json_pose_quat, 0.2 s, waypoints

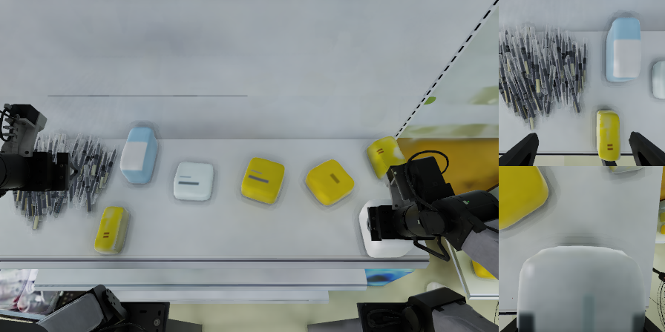R 193 -276 77, 27 -4 -96, 0 -100 5, 76. L 258 419 200, 47 0 -88, 0 -100 0, 89. Camera -17 31 715, 49 0 -87, 0 -100 0
{"right": {"position": [0.193, -0.276, 0.077], "rotation": [0.022, 0.991, 0.005, 0.135], "gripper": 0.076}, "left": {"position": [0.258, 0.419, 0.200], "rotation": [0.002, 0.970, 0.002, 0.244], "gripper": 0.089}}

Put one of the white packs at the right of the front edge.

{"right": {"position": [0.200, -0.270, 0.069], "rotation": [-0.002, 0.987, 0.010, 0.162], "gripper": 0.035}, "left": {"gripper": 0.090}}
